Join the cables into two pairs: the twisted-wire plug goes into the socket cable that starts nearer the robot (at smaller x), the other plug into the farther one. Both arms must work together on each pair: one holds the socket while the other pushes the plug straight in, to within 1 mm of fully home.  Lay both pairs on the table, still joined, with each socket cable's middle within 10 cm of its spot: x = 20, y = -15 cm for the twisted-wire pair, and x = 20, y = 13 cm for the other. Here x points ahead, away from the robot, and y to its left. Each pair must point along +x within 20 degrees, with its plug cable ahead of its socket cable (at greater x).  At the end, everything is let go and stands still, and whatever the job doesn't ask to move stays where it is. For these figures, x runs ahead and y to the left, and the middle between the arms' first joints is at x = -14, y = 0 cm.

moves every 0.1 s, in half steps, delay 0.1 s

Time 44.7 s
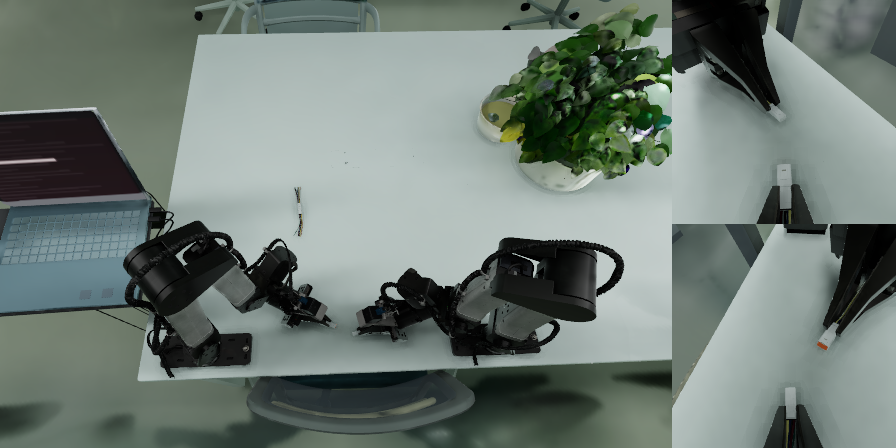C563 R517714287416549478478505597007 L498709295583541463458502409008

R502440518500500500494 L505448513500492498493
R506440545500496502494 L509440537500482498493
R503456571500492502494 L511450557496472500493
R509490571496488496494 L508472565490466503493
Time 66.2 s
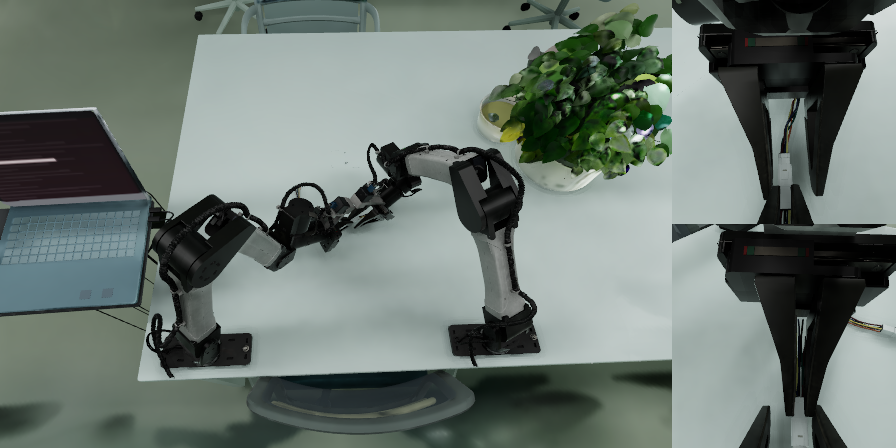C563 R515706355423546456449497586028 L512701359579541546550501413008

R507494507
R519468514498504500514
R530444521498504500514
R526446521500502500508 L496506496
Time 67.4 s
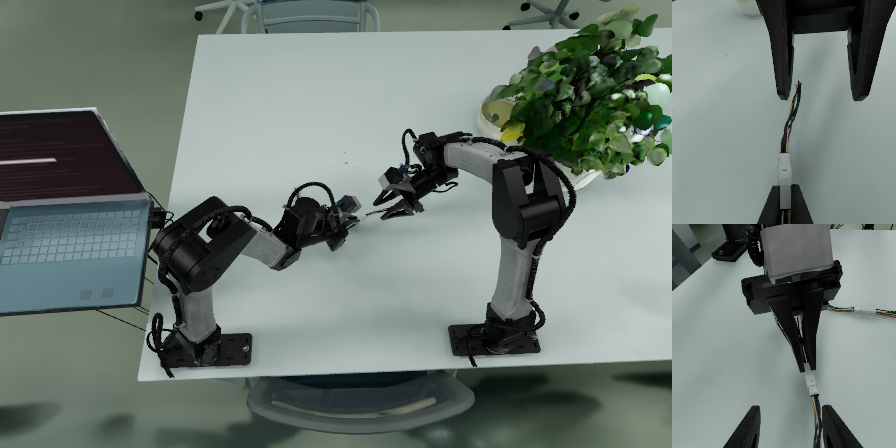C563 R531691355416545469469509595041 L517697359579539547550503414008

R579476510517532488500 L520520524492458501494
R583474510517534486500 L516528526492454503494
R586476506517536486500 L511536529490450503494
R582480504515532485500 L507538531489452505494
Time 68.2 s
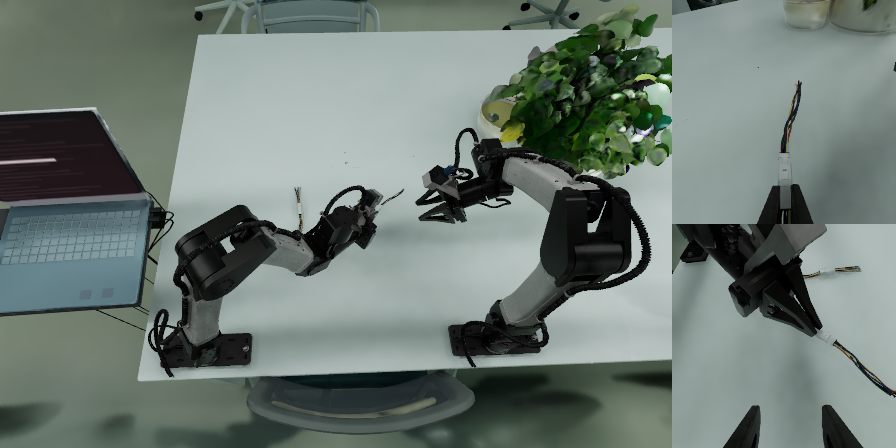C563 R554684351414552497503510599041 L528693362561537570576500434008

R590484488510534481500 L504544526491446505494
R584486484506532482500 L500544526491450507494
R588486480504532482500 L502546522491448507494
R589488476502534482500 L500546522491444507494
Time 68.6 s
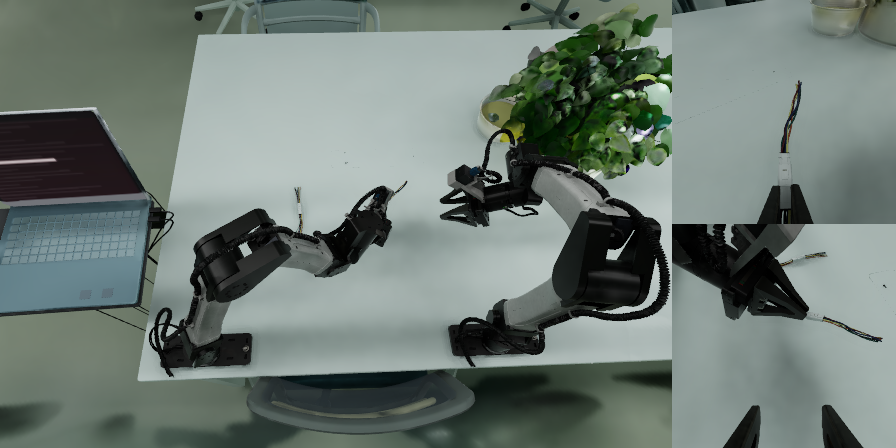C563 R566680351417555513521507598041 L533692365547537580587498450008

R577494475502528482500 L496550520493450509494
R571492475502524482500 L496554518493448509494
R567494474502522482500 L496558520493442511494
R552498479504516482500 L504558522493436511494
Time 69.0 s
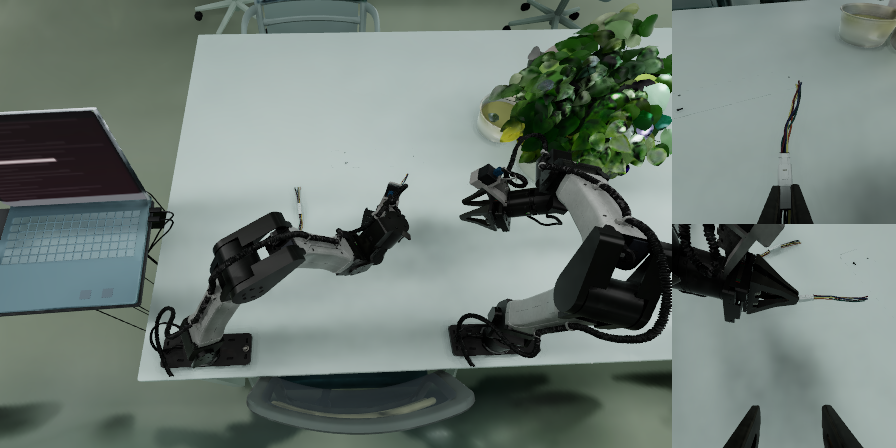C563 R576678348422558525536509593041 L538691368531537587595495468008

R534500485505508484500 L502560518493434513494
R515504489505500484500 L495572516493434515494
R515506491505500486500 L485582515492438519494
R515506495507500487500 L471588509492448523494
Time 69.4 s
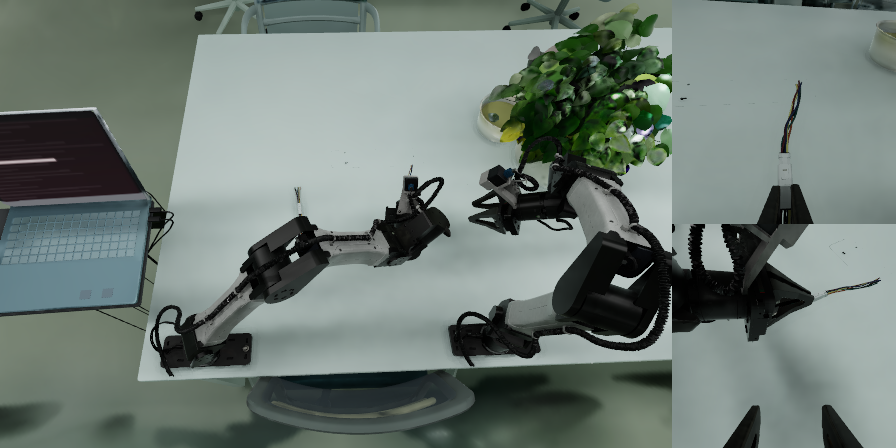C563 R579677347424559528541510591041 L548691372510538592599489494008

R515504495507500487500 L455594504494464526494
R512504497507500489500 L448592499495476528494
R510504499507500493500 L454584500498484524494
R506504501505500494500 L464576503498488520494
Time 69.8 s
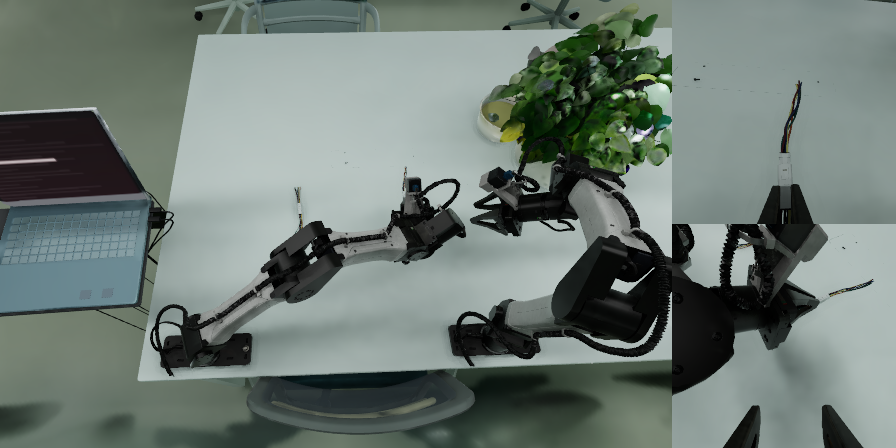C563 R581677346427562529541507591041 L548696374496541591599491508008

R504504502 L467570505500488518494
R503500506 L469568507500490518494
R501498506 L471568507500490518494
R501498506 L473566507500490516494
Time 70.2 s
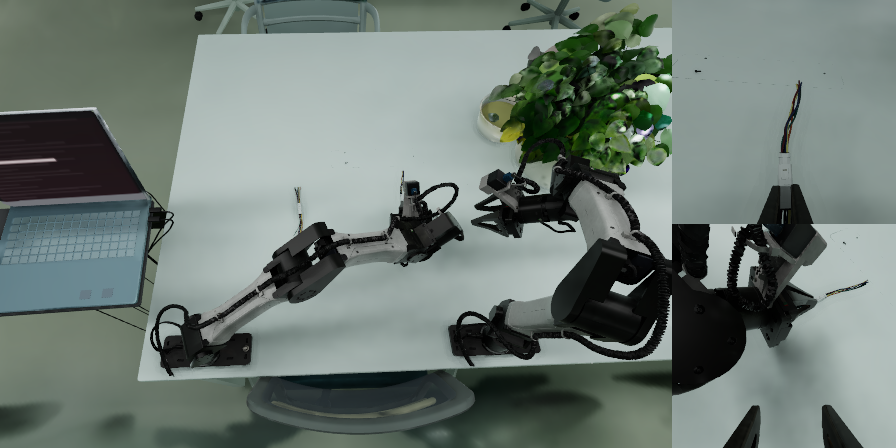C563 R581678345428563529541506591041 L547700374495542591599493509008

R501498506 L475558508502490516494
R500498504 L475552508503490514494
L473546507503490514494
L473544505503490514494
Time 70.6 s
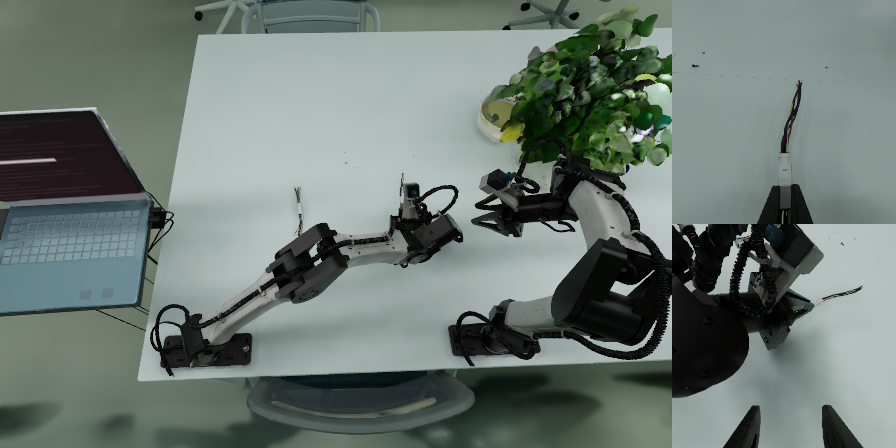C563 R581678346428563529541504591041 L547702374495542590599493509008

L473544505503490514494
L473544505503490514494
L474544504501492514494
L478532504501494512494
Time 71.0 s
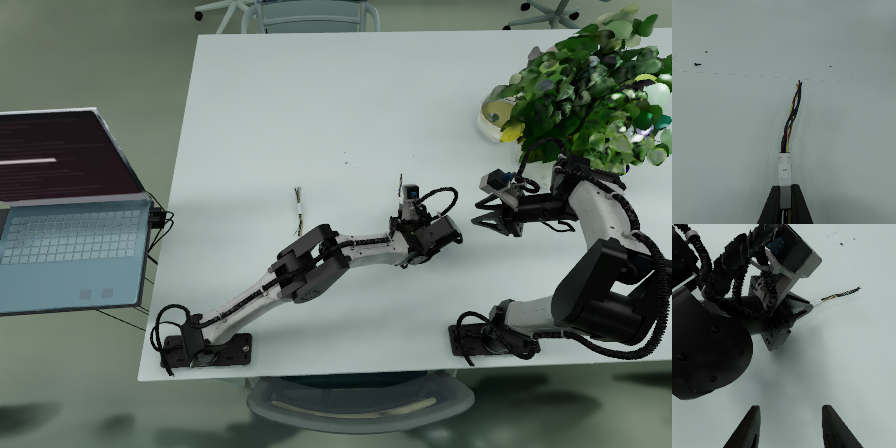C563 R581678346428563530541504591041 L547705374492541591599495511008

L484512504499496508494
L491498505
L496496504
L500496502
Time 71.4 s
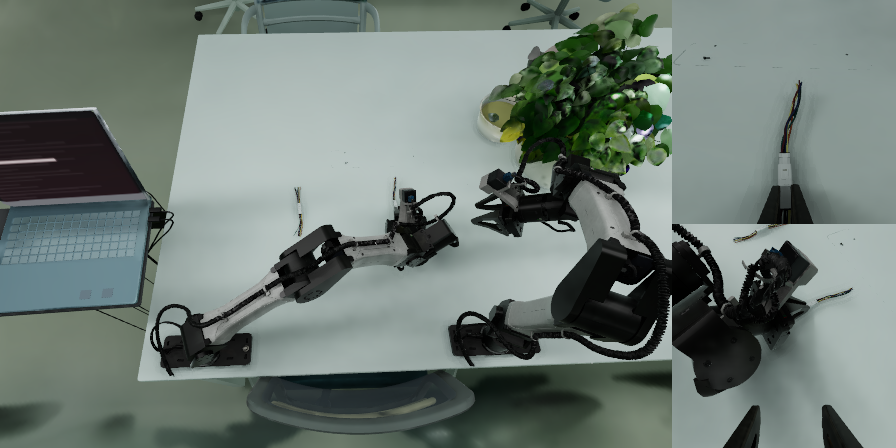C563 R581678346428563530541504591041 L544708374488541590599500513008

hold
L502498498
L502498498
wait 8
L502498500500502498522
L502498498500502498522
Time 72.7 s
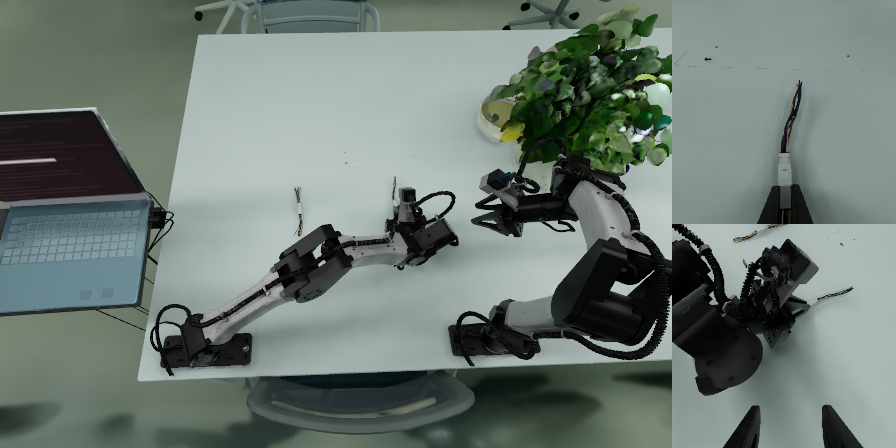C563 R581678346428563530541504591041 L544708375488541590599500513010

L502498498500502498517
hold
hold
L504496500
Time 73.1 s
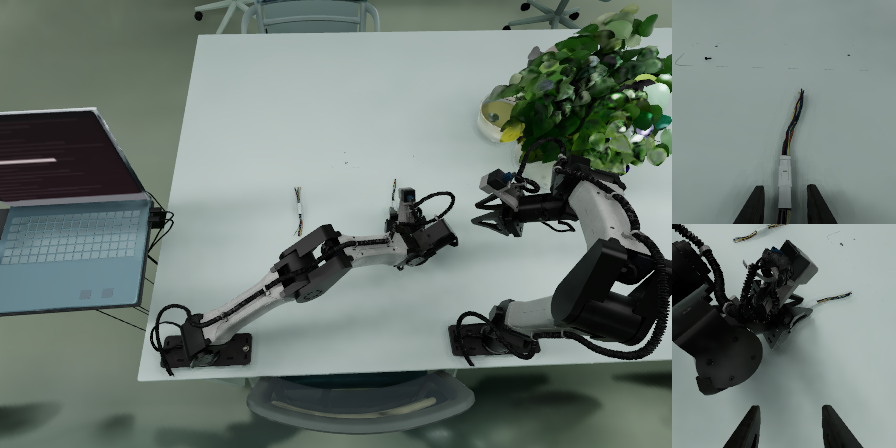C563 R581678346428563530541504591041 L544709374488541590599501513028

L505466486500500498514
L505438472500502498514
L495404449500500498508
L485372428
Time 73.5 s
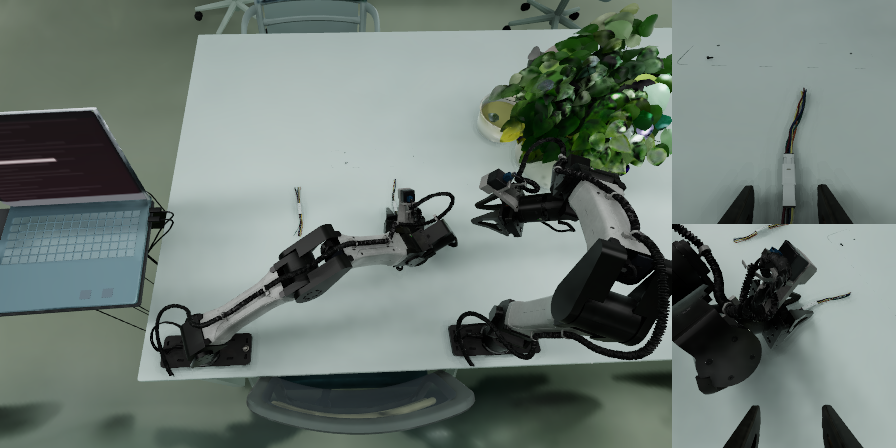C563 R581678346428563530541504591041 L543706373487541590599501513042

L474368413
L460382412
L460428440502496504500
L465470471501494508500
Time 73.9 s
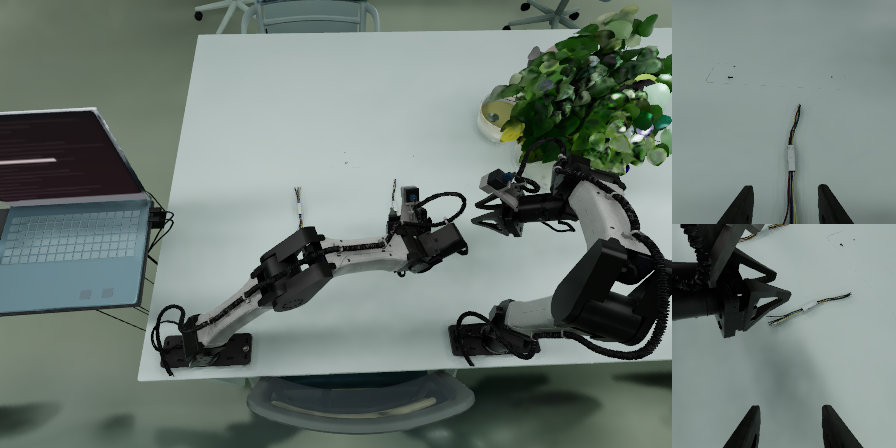C563 R581678346428563530541504591041 L542688362492542590599496511042

L473496489503494510500
L476504494503494510500
L480498496503496508500
L484494498503496506500
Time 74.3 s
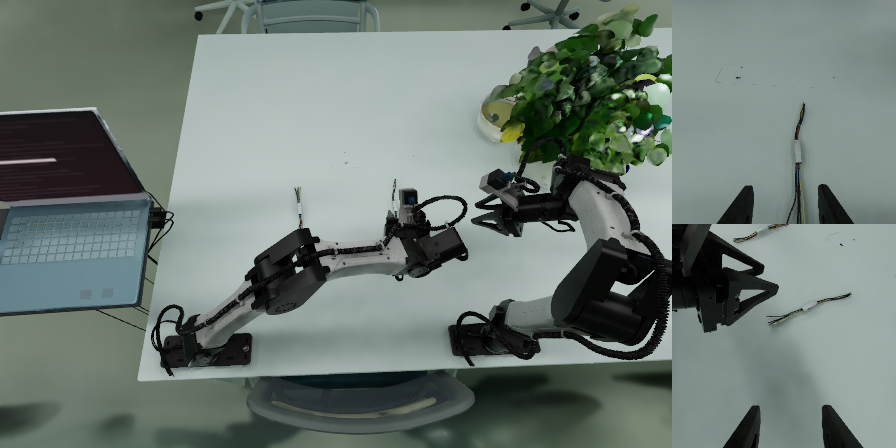C563 R581678346428563530541504591041 L540686359491542590599497511042

L486494499503496506500
L492492499
L496494500
L500494500
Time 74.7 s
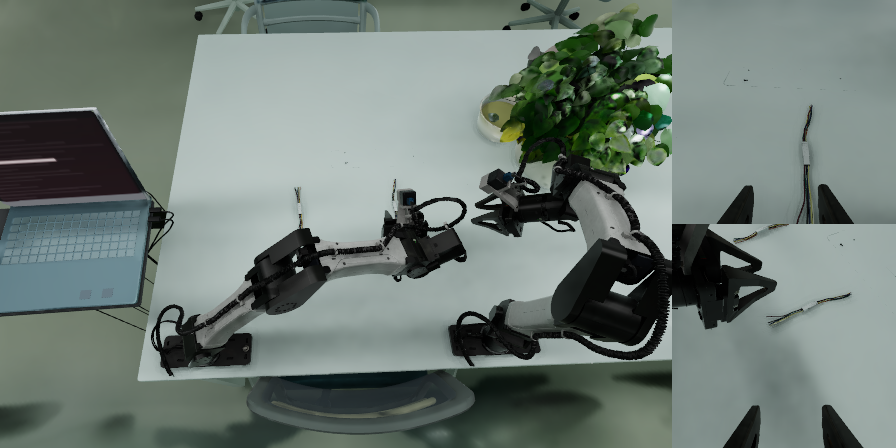C563 R581678346428563530541504591041 L538686359488541591599499513042

L502494500
L504496500
L504496500
L504496500
L504496500
L504496500
L504496500
L504496500
L504496500
L504496502
L504496502
L502498500
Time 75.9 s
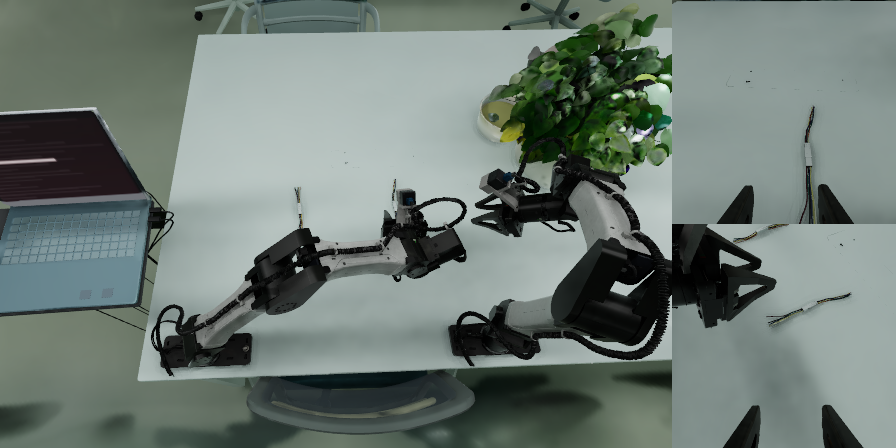C563 R581678346428563530541504591041 L538686359488540591599500513042

hold
hold
hold
hold
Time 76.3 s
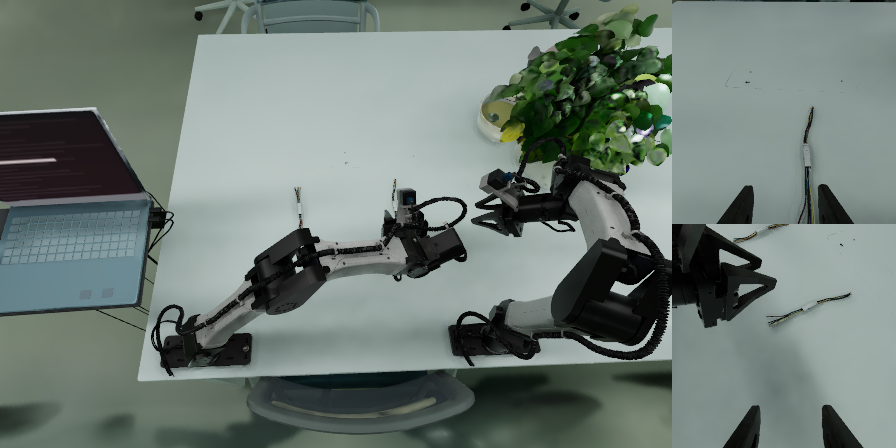C563 R581678346428563530541504591041 L538686359488540591599499513042

hold
hold
hold
hold
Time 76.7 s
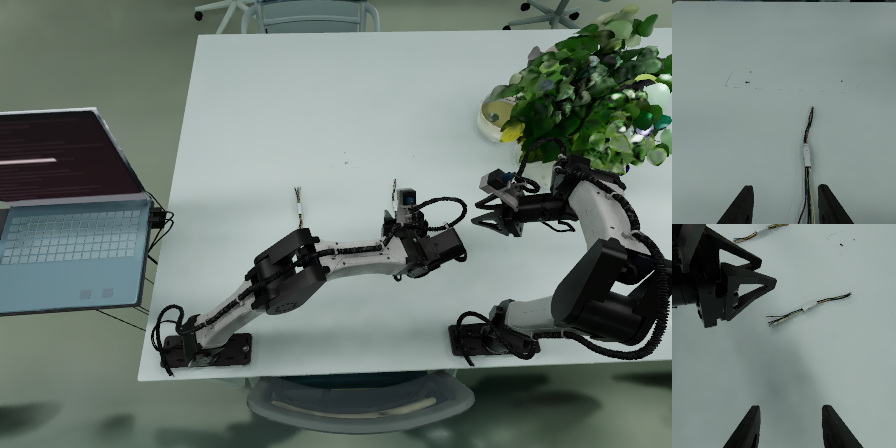C563 R581678346428563530541504591041 L538686359488540591599499513042

hold
hold
hold
hold
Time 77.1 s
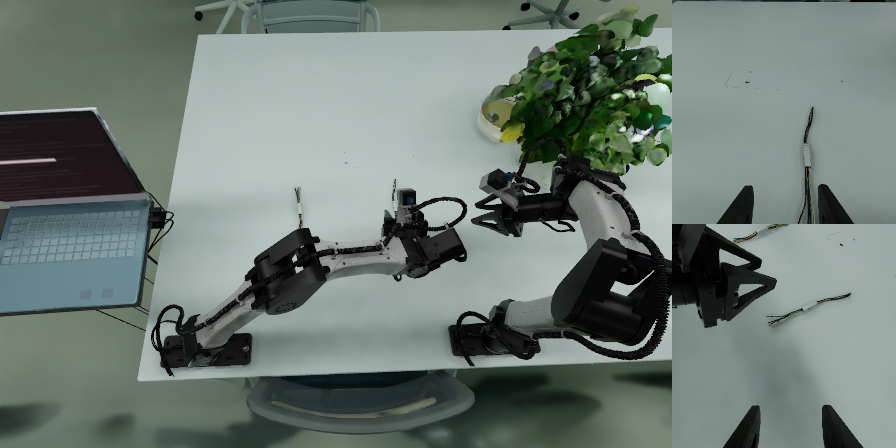C563 R581678346428563530541504591041 L538686359488540591599499513042

done
